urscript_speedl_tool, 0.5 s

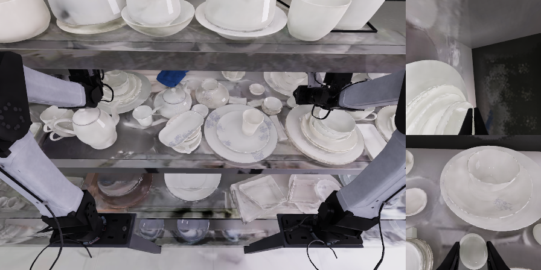R 391 486 554, -3 61 80, 100 0 3, 33. L -409 418 559, -50 33 80, 9 -90 43, 4. Camera 566, 1 81 58, 100 -1 0

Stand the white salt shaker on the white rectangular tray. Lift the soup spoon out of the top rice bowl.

speedl(in_tool([0.002, -0.004, 0.000, 0.02, 0.00, -0.01]), a=5) # right
rq_move(185) # right
speedl(in_tool([0.001, -0.002, 0.000, 0.00, -0.01, 0.00]), a=5) # left
rq_move(255) # left
